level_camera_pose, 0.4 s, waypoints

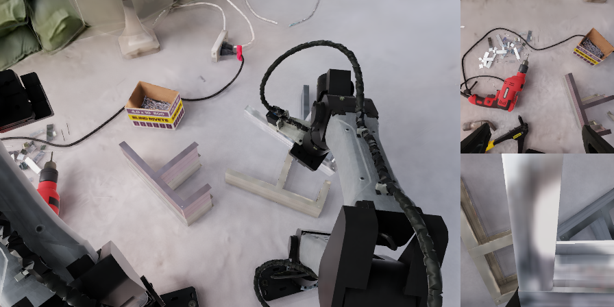R 167 587 407, -7 93 36, 60 -25 76, 13. L -325 349 302, -26 83 49, 88 0 47, 93. Camera 712, 0 82 57, 100 0 0
R542647352493593536560475576013 L419587325474583549588500547093

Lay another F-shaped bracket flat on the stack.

R506629343495599516573493568000 L419587325474583549588501547093
